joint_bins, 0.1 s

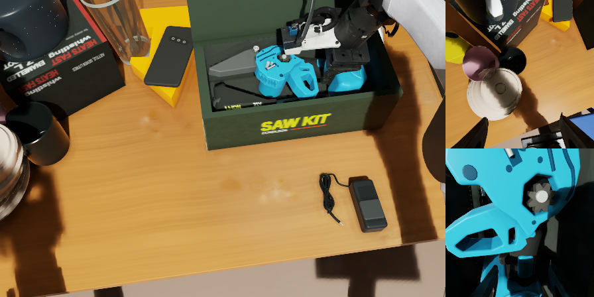R joints 12 136 127 -67 -11 -84, 501 -159 96, 19 24 -95, 97 11 23, 54. L joints 26 76 94 -86 17 35, 253 373 295, 45 -11 -89, -21 -98 1, 75. Camera -1 -1 711, 45 4 -89, 3 -100 -4

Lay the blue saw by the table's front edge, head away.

128 129 128 130 128 128 150 128 128 128 128 128 128 205
